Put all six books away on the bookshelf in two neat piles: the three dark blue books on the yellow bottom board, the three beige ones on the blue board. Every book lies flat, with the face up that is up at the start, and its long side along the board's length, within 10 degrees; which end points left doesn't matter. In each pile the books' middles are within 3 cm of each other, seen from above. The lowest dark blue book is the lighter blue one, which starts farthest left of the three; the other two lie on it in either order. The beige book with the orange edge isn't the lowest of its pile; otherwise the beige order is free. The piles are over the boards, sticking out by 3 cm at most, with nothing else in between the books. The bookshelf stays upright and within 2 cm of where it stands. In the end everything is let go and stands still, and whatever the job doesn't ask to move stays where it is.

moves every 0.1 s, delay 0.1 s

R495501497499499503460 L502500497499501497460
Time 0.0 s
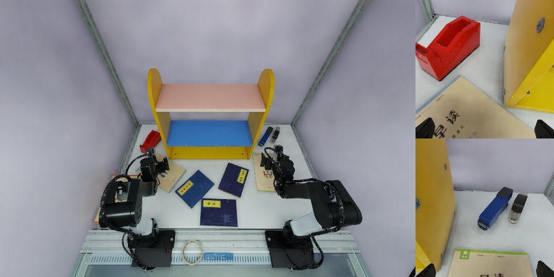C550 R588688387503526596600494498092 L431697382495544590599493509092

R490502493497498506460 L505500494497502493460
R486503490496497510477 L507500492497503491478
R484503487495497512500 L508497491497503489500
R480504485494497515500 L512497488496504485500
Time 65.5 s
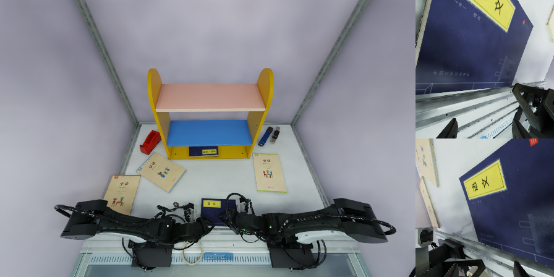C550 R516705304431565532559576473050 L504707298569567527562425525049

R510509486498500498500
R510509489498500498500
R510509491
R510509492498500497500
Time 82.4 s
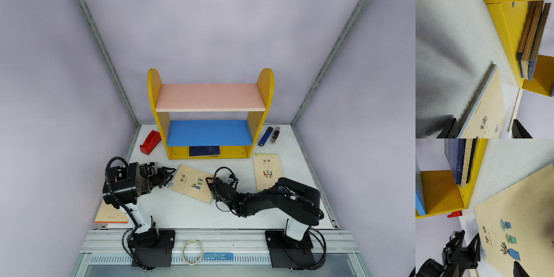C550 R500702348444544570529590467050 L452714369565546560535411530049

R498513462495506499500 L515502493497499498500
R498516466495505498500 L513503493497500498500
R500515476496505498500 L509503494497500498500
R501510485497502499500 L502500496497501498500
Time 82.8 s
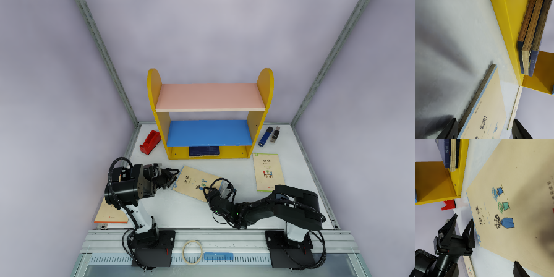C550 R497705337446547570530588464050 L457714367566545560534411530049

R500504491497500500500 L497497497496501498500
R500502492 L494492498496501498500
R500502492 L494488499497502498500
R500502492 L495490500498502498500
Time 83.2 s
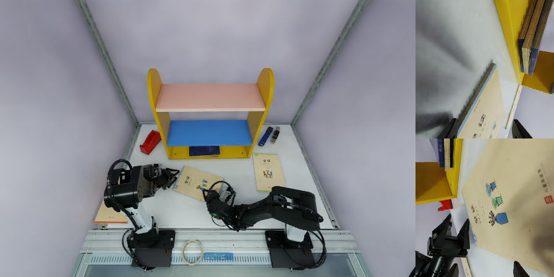C550 R497706335448548570530588463050 L457713367566547559533412533049

R500502492 L497492498498502498500
R500502492 L498493496497502498500
R500501493 L498491497498502498500
R500500495 L497488499
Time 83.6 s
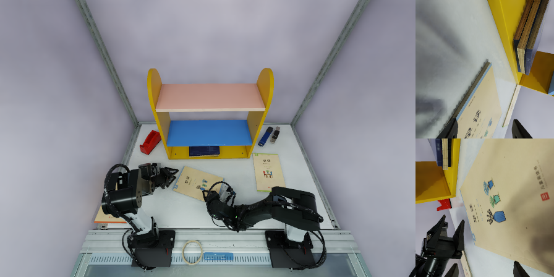C550 R497707334447549570530587462050 L456710366566547558533412534049

R500499497 L497489499
R500498498 L497489499499503499500
R500497499 L498492499
R500497499 L499494500
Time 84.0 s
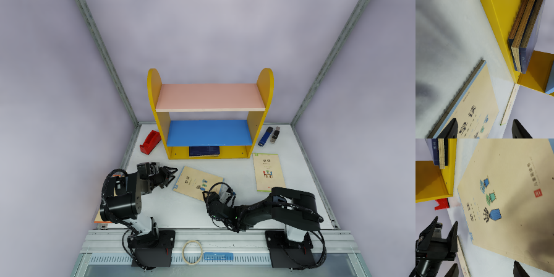C550 R497708334448550569531587461050 L455707366566548558533412535049

R500497500 L499497499
L499497500
L499496501
L499495502
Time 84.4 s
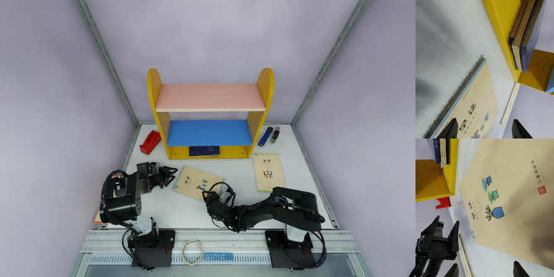C550 R497707333447549569530587461050 L456707365567548557533413536049

L499496502
L500498501
hold
hold
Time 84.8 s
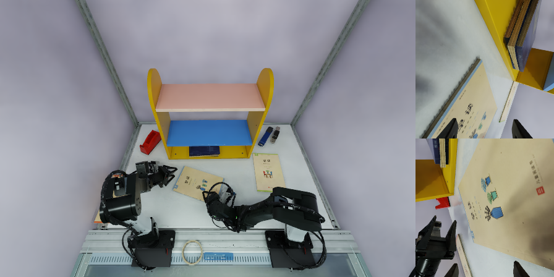C550 R497707333447549569530587461050 L455706366568547556533412534049

hold
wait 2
R498495496 L505503486496501501500
R497491492501501501500 L511505473493502501500
R494495486 L516502460492504503500
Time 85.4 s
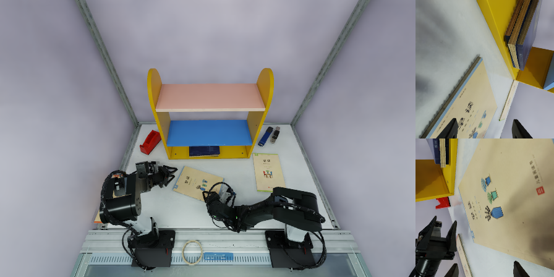C550 R497706333446549569530587461050 L456706365568547556533412535049

R493501482 L519502452492505504500
R495504489 L515505463493504504500
R497504496500503499500 L514510462493503505500
R498504502500503499500 L515515458493503506500
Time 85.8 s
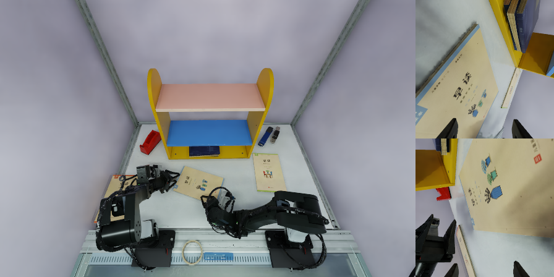C550 R495705327444548567530588462050 L460702355570549551536413534049

R498505503 L516514456494504506500
R498503503 L516517457496505507500
R497502503500502500500 L516523458497507508500
R497502503 L514526461497506508500
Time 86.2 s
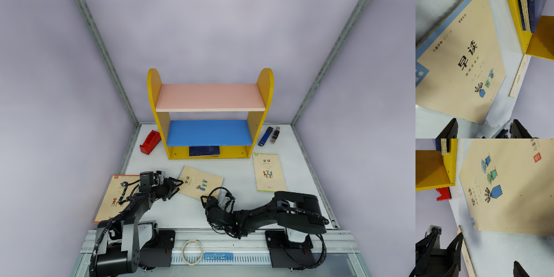C550 R495705327444548568530588462050 L466703344571552547542415532049

R498511503 L508527475498503506500
R499520503 L502527490499501504500
R500525503 L499526497498499503500
R503526503500502499500 L498523499
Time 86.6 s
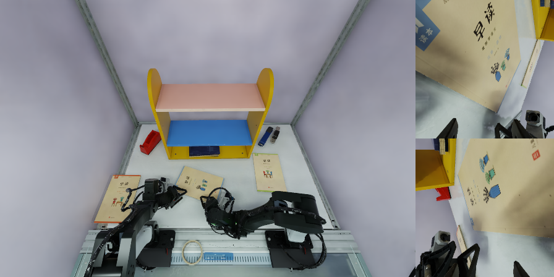C550 R494707327444548568530588462050 L470710336572556541547417531049

R503520502 L498517501502498502500
R502517502 L499513502504498502500
R502515505500501500500 L499510505503498502500
R504515509 L499510507501498503500
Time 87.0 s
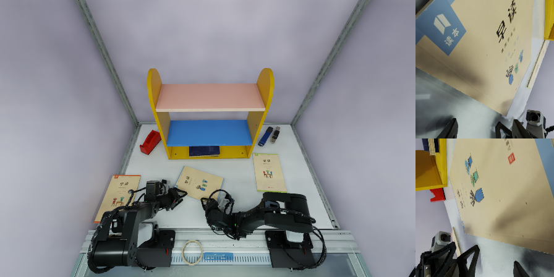C550 R495712327444548568530588462050 L470714336572556541547417531049

R504511512 L501508512500497503500
R504509514500499498500 L501505518499496503500
R506507518500496499500 L504505521498494503500
R509506522500494499500 L505506523498493504500
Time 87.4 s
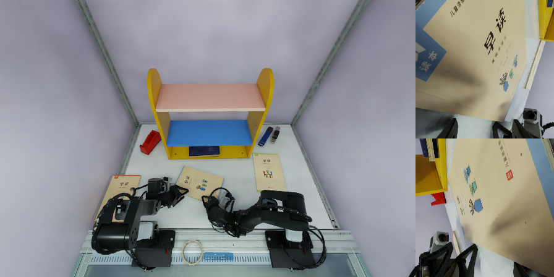C550 R496713330444548568529588462050 L472714340573554541546416528049

R515505530501493499500 L510506524498493503500
R515502534502492500500 L511507526498492503500
R510502523501493499500 L506507519498492503500
R509503522501493498500 L506507518497492503500
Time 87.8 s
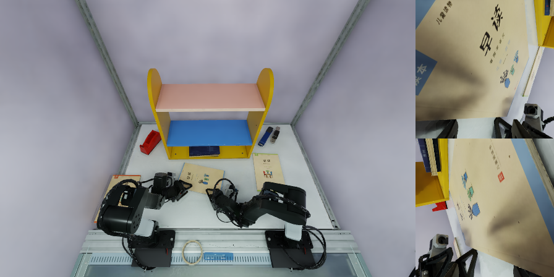C550 R502714341442548566529588462050 L476714347573554542547416528049

R510504525500493498500 L506508518497493503500
R508503521500494498500 L506508516497494503500
R510504526501496499500 L505508514497494503500
R506504525501495499500 L505509512497494503500
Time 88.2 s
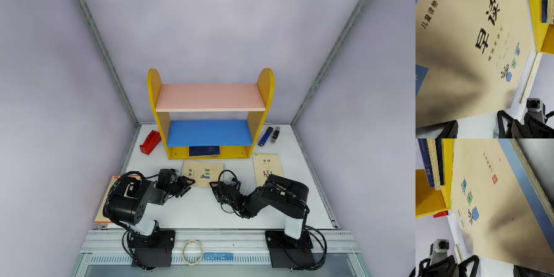C550 R506714350441548565531587463050 L480714353572555543546416529049

R505504525501496499500 L506509511497495503500
R505504525501499499500 L504509509497495503500
R499502515 L498510507497495503500
R496501508501498500500 L493510506496495503500
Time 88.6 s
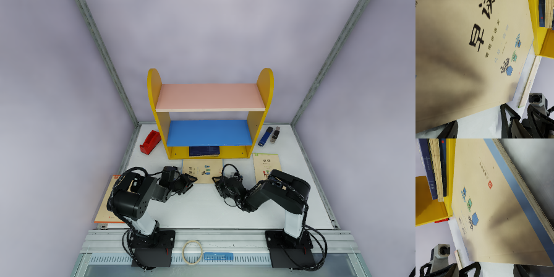C550 R509714357440548564532588464050 L482714356572555543546416530049

R495501502 L492508510496495502500
R496502499 L491507514496496503500
R497501498 L490504520497495503500
R498501497 L489501525500495505500
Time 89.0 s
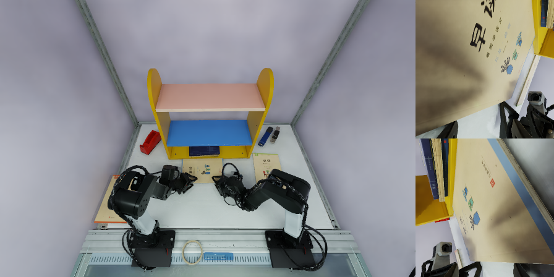C550 R509713357440548564532588464050 L482714356574555540544417533049

R499501498 L490495529504494506500
R499501498 L491488533507494507500
L493482535510494507500
L495476538513494507500
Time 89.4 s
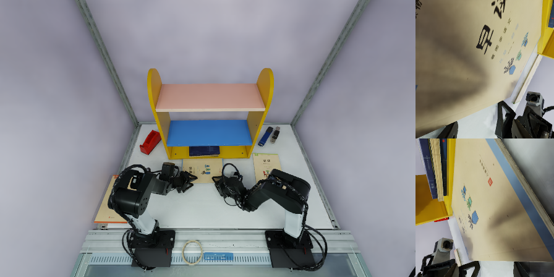C550 R509714357440548563532588464050 L482714357575557534543420540049

R498500502 L495468538516494507500
R498499505 L496461539518494506500
R499500511 L496456538519494505500
R499500516 L495456537519494505500
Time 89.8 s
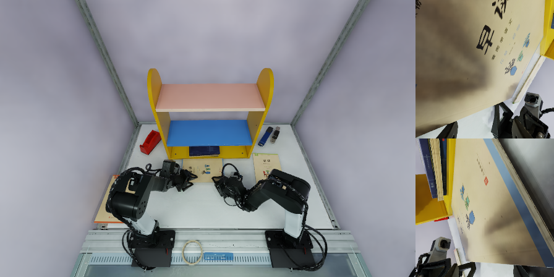C550 R509714357439548563532588464050 L483712357574560531545422544049

R497500518499500500500 L495459537520494505500
R498503519 L495462536520494505500
R498508514498499497500 L495469536519495505500
R499512509498498496500 L495474535519495505500
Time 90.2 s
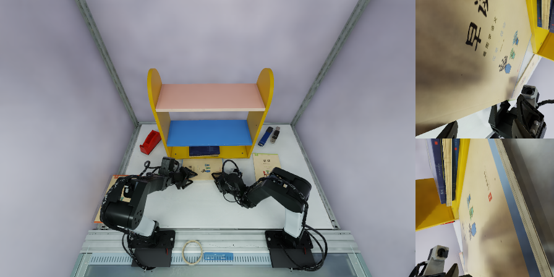C550 R509711362439546565530589465050 L483706358573560532545422544049

R499513504498498496500 L495489525517495505500
R499511503498498497500 L495500517516495505500
R499509503498499498500 L495507512516495506500
R499508503 L496509504515495505500
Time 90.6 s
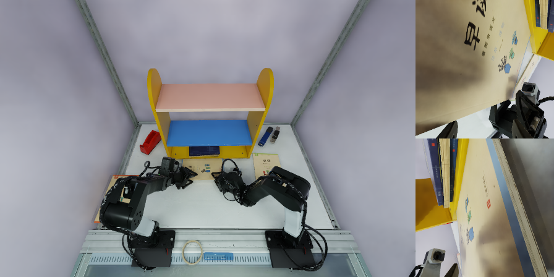C550 R509712362439548564532588465050 L483707358573560533546422542049

R499507504 L496508498513495504500
R498503505 L496506497510495504500
R499501504 L498498494508496502500
R499501504 L500493494507496501500
